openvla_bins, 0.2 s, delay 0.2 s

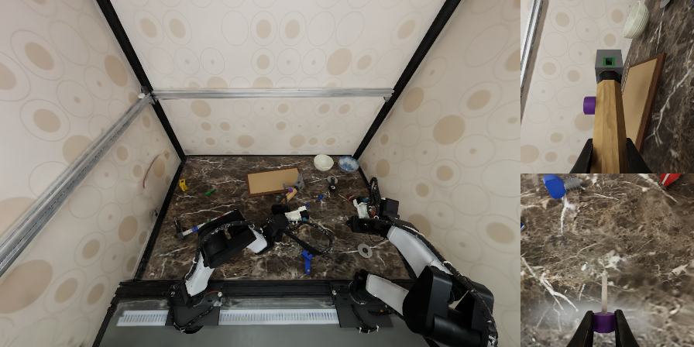R 407 224 760, -15 20 97, 99 12 12, 17. L 114 122 777, 31 -67 67, 31 74 60, 28. Camera 799, 0 -63 -77

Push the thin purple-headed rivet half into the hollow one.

108 127 123 135 110 127 0 122 130 125 115 141 125 0
